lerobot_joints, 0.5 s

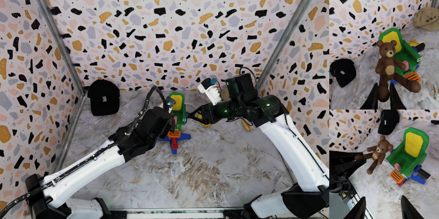R joints 28 84 101 -63 -27 5, 283 -69 352, 36 69 -63, 64 -67 -37, 50. L joints -51 75 75 -34 -32 1, 301 65 315, 86 -23 -46, -40 -87 -31, 16. Camera -139 70 867, 65 -3 -76, -2 -100 3
{"right_j1.pos": 28.0, "right_j2.pos": 83.7, "right_j3.pos": 101.1, "right_j4.pos": -63.0, "right_j5.pos": -26.8, "right_j6.pos": 4.8, "right_grip.pos": 54, "left_j1.pos": -50.9, "left_j2.pos": 75.2, "left_j3.pos": 75.0, "left_j4.pos": -33.5, "left_j5.pos": -31.9, "left_j6.pos": 1.3, "left_grip.pos": 17}

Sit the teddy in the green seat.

{"right_j1.pos": 28.0, "right_j2.pos": 83.7, "right_j3.pos": 101.1, "right_j4.pos": -63.0, "right_j5.pos": -26.8, "right_j6.pos": 4.8, "right_grip.pos": 53, "left_j1.pos": -65.9, "left_j2.pos": 77.1, "left_j3.pos": 68.5, "left_j4.pos": -13.0, "left_j5.pos": -51.2, "left_j6.pos": -12.9, "left_grip.pos": 0}
